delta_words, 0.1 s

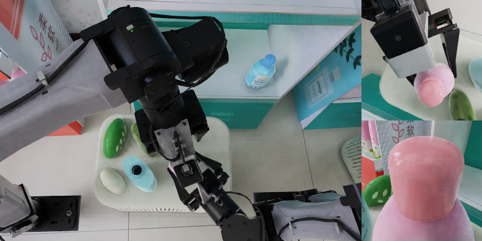R 37 585 94, -63 14 76, 77 -4 64, 60. L 27 472 113, 28 92 -27, -92 18 -34, 54. Camera 703, 5 95 31, 100 -5 0

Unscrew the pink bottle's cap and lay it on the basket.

R close 41 L right 7 down 37 near 15 tipnear 7 ccw 1 tipleft 8 close 1
